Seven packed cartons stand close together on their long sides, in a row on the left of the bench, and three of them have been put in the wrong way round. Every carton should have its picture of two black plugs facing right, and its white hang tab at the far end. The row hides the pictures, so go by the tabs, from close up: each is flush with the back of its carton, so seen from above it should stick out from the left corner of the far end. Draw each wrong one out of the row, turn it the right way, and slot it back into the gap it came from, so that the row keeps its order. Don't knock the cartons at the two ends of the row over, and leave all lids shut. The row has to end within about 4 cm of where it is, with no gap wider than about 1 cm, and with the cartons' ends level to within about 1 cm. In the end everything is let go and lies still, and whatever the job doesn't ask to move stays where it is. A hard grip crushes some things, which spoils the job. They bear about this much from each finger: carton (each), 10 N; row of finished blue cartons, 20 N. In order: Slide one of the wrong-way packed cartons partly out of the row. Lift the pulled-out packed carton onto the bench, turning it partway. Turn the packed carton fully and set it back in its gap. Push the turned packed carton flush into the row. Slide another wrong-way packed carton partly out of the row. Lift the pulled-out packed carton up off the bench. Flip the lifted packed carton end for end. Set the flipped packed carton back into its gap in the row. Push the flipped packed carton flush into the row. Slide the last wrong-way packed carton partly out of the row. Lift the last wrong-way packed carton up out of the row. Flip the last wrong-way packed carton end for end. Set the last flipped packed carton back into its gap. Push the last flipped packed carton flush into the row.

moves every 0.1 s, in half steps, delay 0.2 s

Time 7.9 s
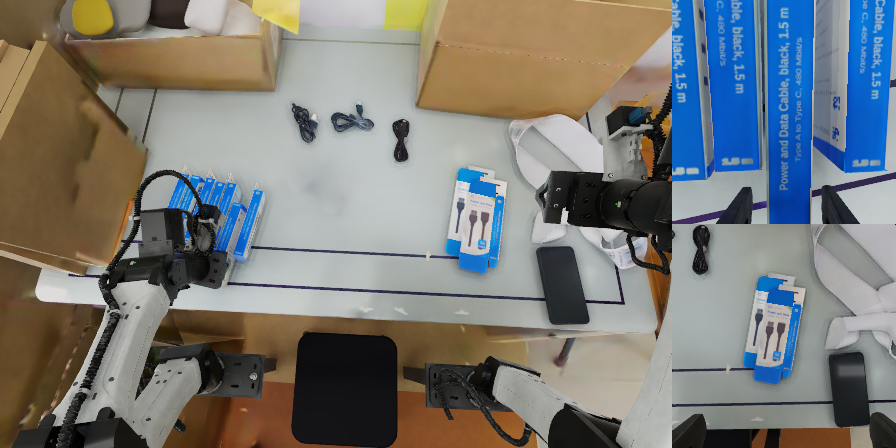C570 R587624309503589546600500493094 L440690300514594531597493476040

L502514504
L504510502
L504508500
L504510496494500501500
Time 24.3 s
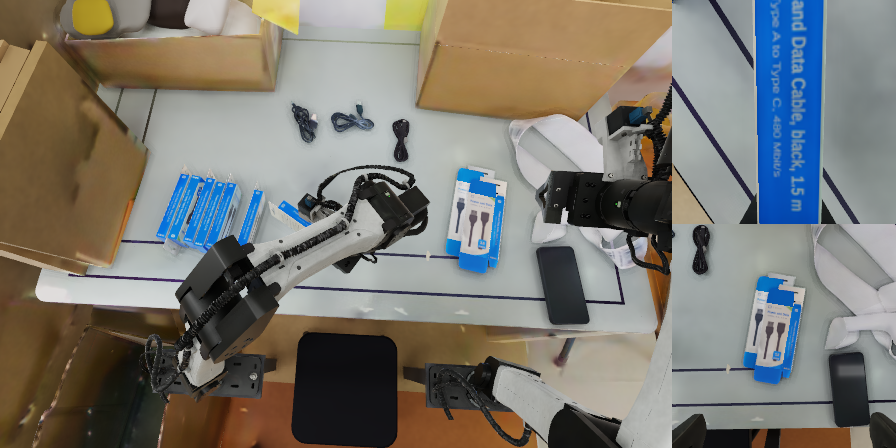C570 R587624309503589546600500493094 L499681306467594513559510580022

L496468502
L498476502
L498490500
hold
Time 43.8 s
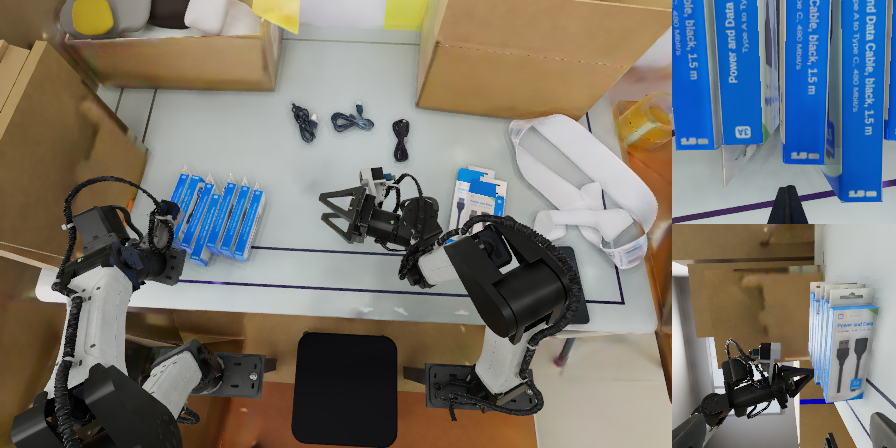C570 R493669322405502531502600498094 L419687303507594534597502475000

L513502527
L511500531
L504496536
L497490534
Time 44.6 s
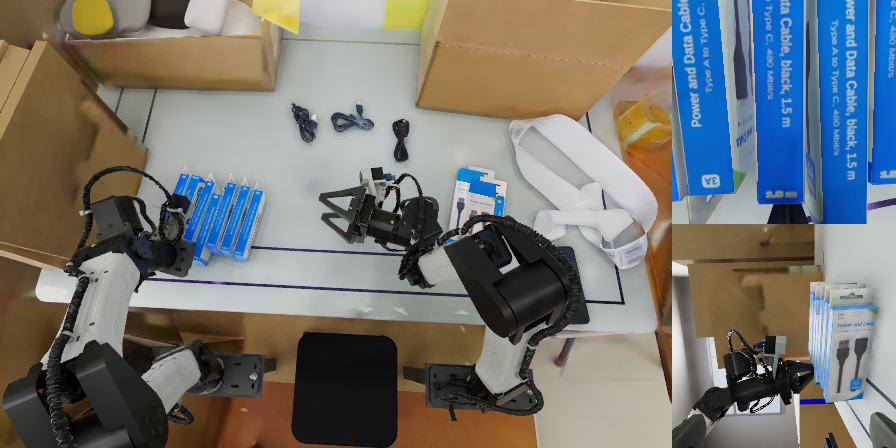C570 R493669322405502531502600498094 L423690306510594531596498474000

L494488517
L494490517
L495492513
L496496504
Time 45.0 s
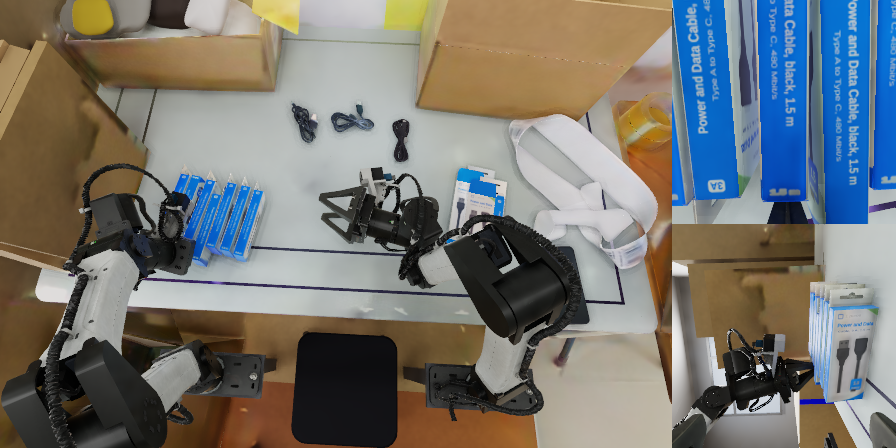C570 R493669322405502531502600498094 L423689308510594532596499474000

hold
hold
hold
hold
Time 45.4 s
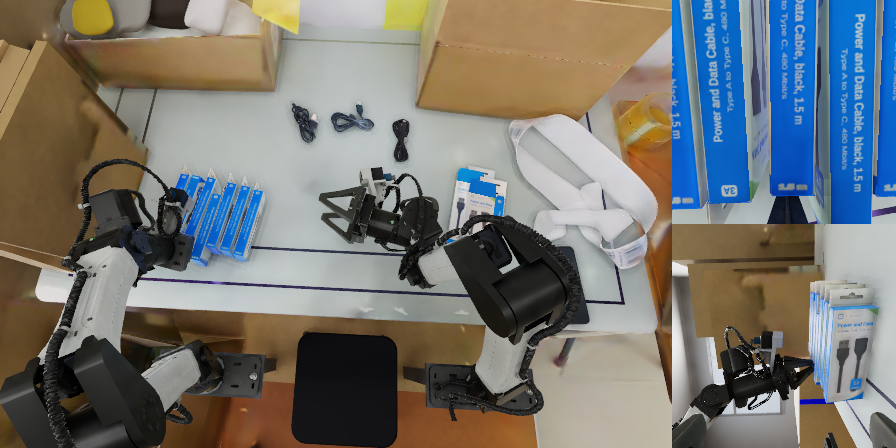C570 R493669322405502531502600498094 L422689309509594532597500475000

L500494484496500498500
L503488468492500497500
L501448468494496501500
L501408470496492502500
L526422481503488512500
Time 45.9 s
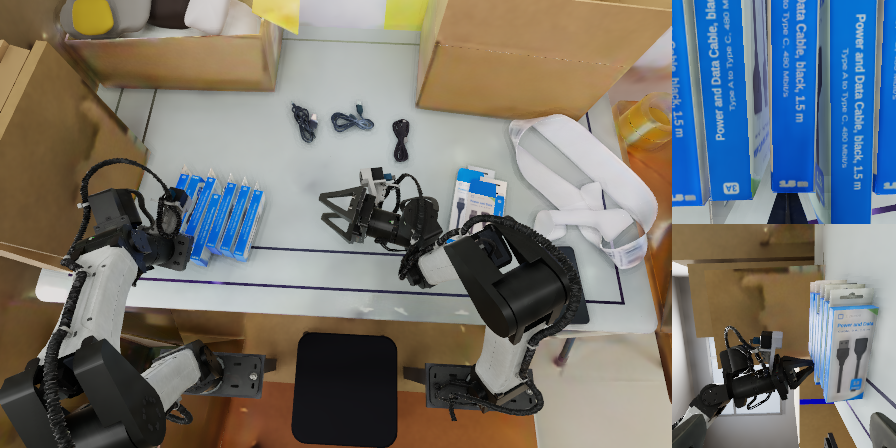C570 R493669322405502531502600498094 L422688308509595531597499475000

L559464484506486516500
L562516472497492508540
L531540463490494501540
L495536470490488501526
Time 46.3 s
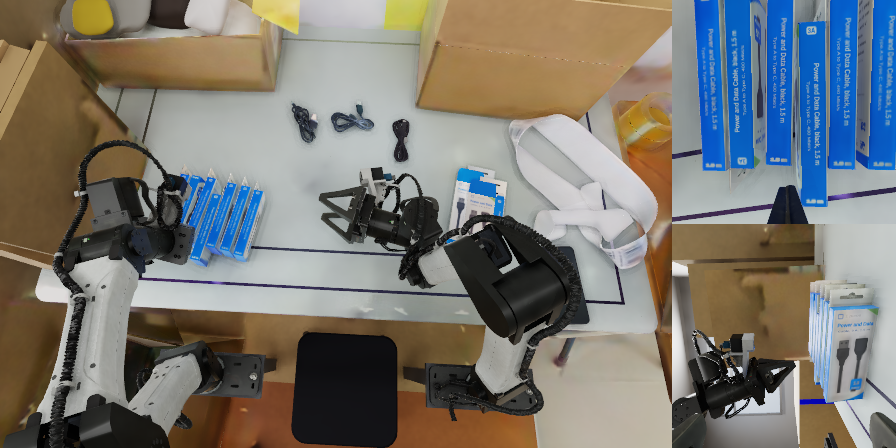C570 R493669322405502531502600498094 L428675310503592538597507475007

L492522481494492501500
L493516487496494500500
L495514486
L495514486
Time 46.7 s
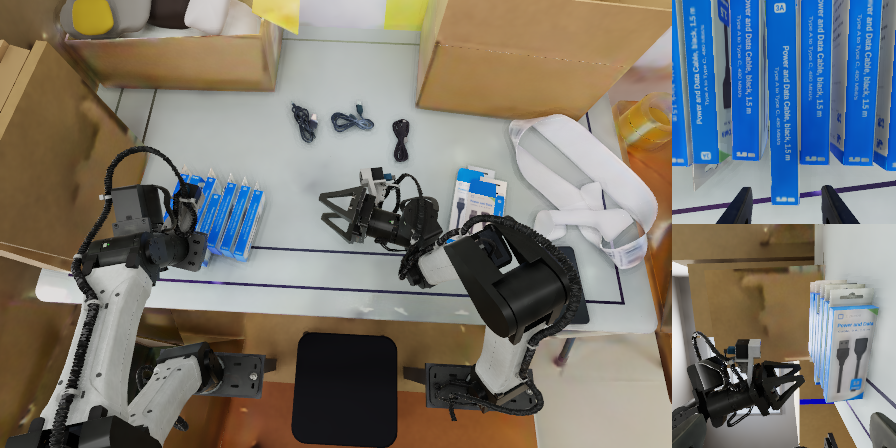C570 R493669322405502531502600498094 L431678307502594535597506477040

L495514486
L495512488
L495506494
hold
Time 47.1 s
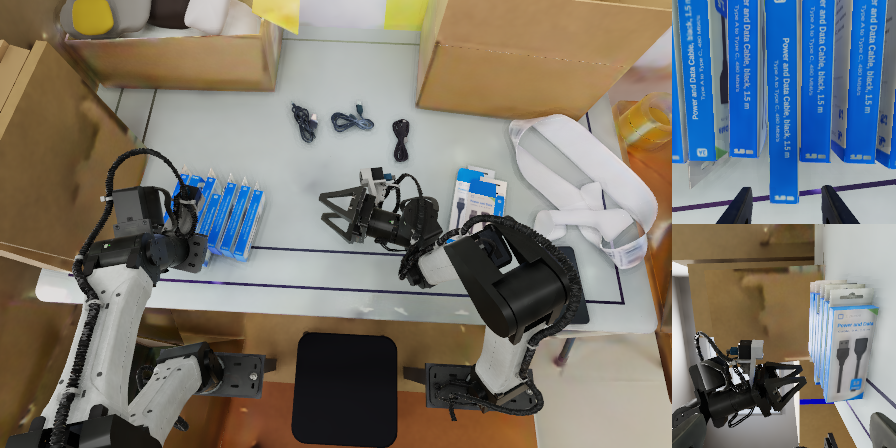C570 R493669322405502531502600498094 L430679306502594533597506478040

hold
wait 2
L498506504504500502500
L497516508506500501500
L495534511
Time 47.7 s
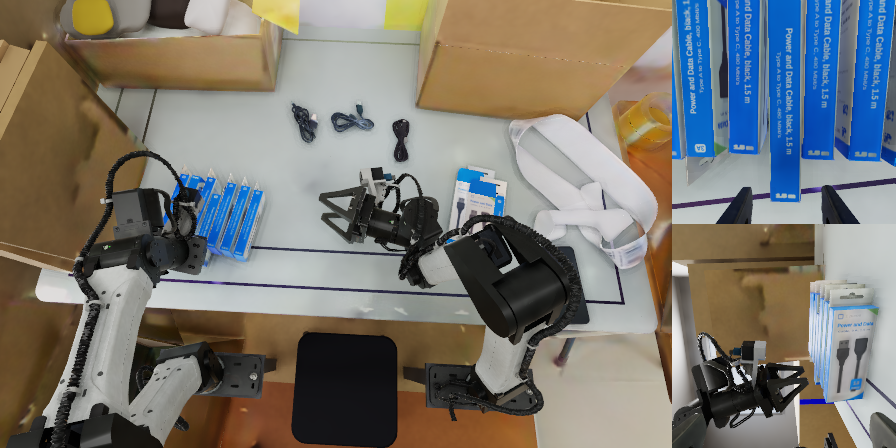C570 R493669322405502531502600498094 L430680305501594533597506478041

L493546513
L493554513
L493558509
L497546506500502500500
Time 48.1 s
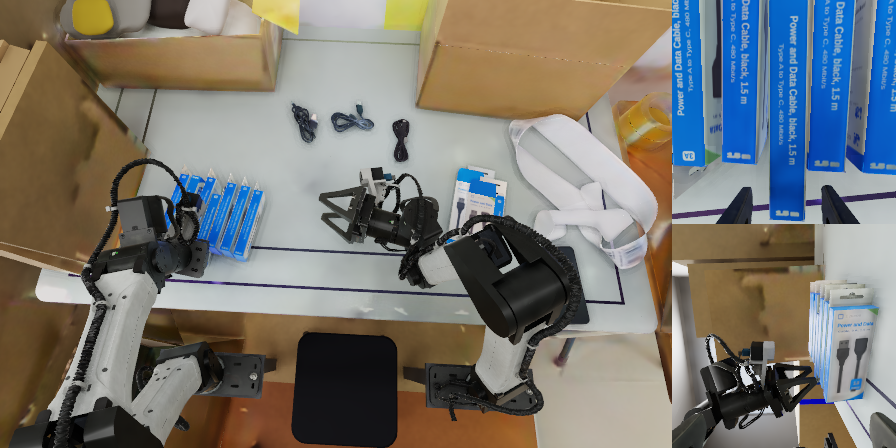C570 R493669322405502531502600498094 L429686305501594534598507480041

L499532506
L499518510
L501510506
L501506506
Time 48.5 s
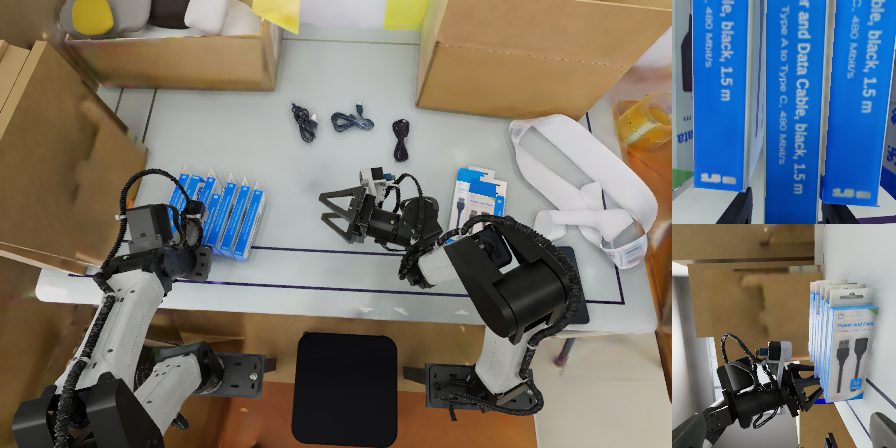C570 R493669323405502531502600498094 L429693305500594534598506481041

L502506502
L502508500496504500500
L502508500496504500500
L502506500
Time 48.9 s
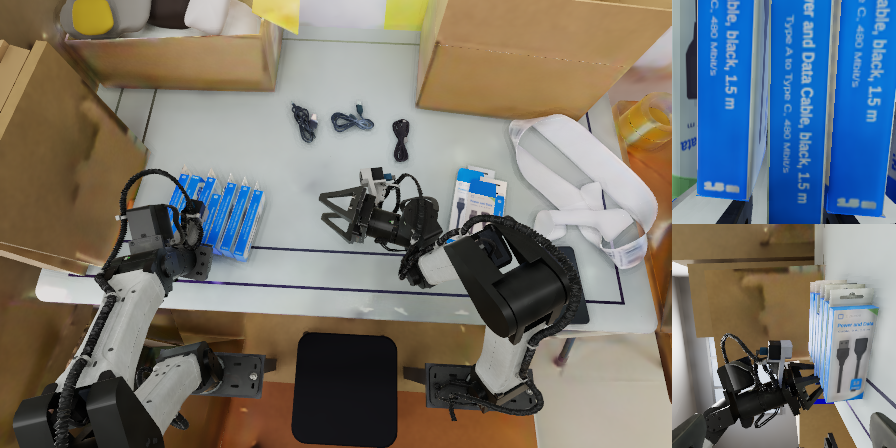C570 R493669323405502531502600498094 L428693306500594535598507481041

hold
hold
hold
L502498502500502500478
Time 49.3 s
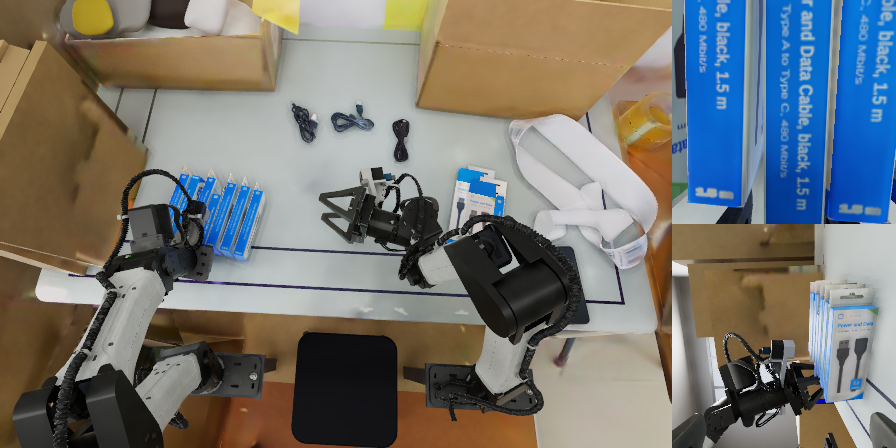C570 R493669323405502531502600498094 L428694305500594534598507480041

L502498502500502500478
L502498502500502500489
hold
hold
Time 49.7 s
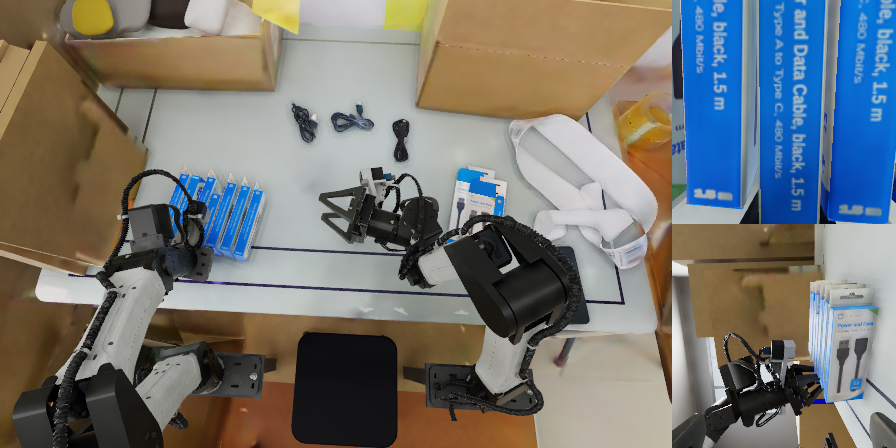C570 R493669323405502531502600498094 L428694305500594533598507479022

hold
L500492498498502498500
L499486494
L501470492496504498500
L501456492496504498500
L501436494
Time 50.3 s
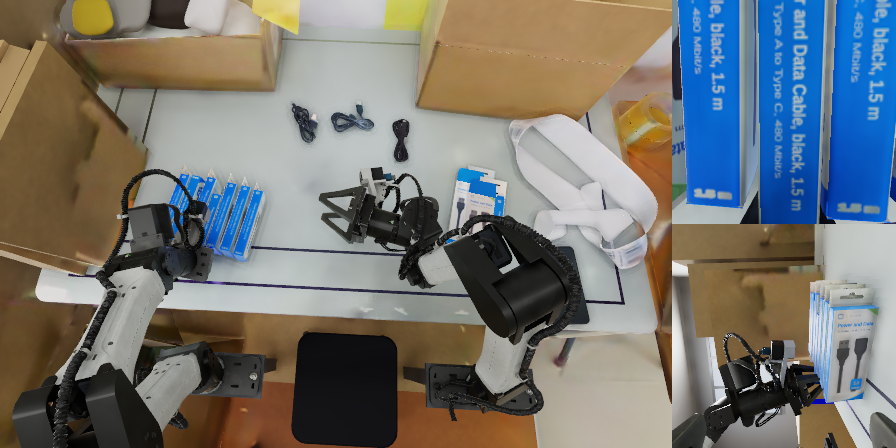C570 R493669323405502531502600498094 L428694305500595533597507478021

L503424490
L505420487
L507422485
L507440487498500496500
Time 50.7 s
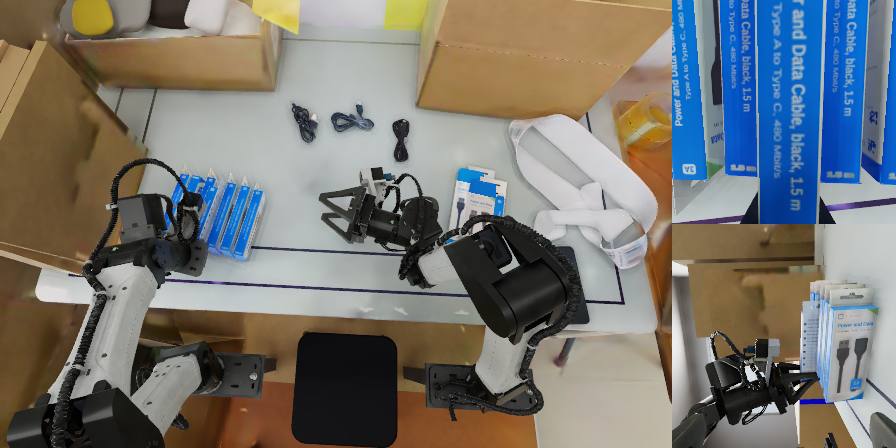C570 R493669323405502531502600498094 L428685306500594533597508476021

L507454487
L507474485
L507482487
L507486489
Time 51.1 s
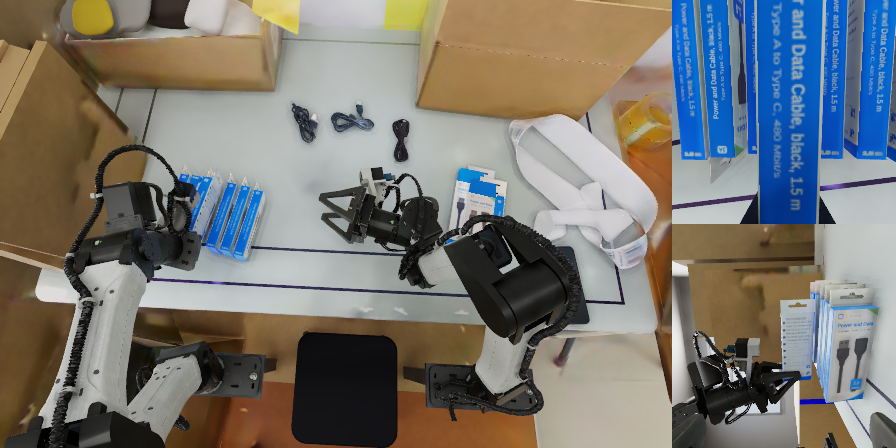C570 R493669323405502531502600498094 L428677307500594533597508476021

L505486493
L506484495
L506484495
L506486497
